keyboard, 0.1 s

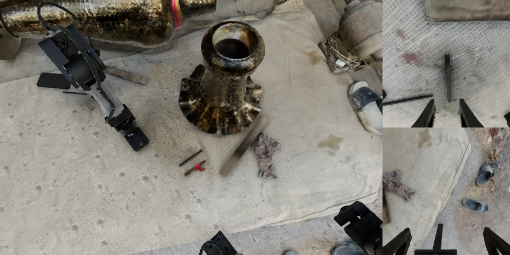R 386 535 -34, 35 90 27, 63 -1 -77, 92. L -425 784 508, -1 100 1, 95 1 -32, 32. Camera 841, 0 93 36, 100 0 0

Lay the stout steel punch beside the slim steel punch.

L> a1 f12 w1 i1 q1 j1
